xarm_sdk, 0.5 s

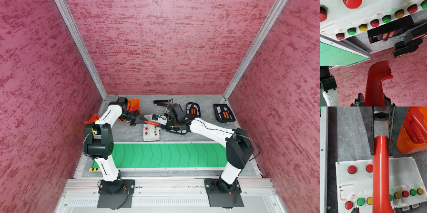R 327 72 176, 29 71 -65, 95 -14 28, 32. L 347 152 169, 2 -83 -56, 95 -17 28, 18. Camera -120 67 892, 64 -1 -77, -1 -100 1
right.set_servo_cartesian([326.9, 72.1, 175.9, 156.8, -45.3, 98.7])
right.set_gripper_position(292)
left.set_servo_cartesian([347.0, 151.5, 169.5, 153.8, 51.4, 59.0])
left.set_gripper_position(165)

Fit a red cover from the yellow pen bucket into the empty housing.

right.set_servo_cartesian([336.6, 94.8, 170.8, 156.3, -46.2, 97.8])
right.set_gripper_position(293)
left.set_servo_cartesian([347.1, 151.8, 169.1, 153.8, 51.4, 59.0])
left.set_gripper_position(0)
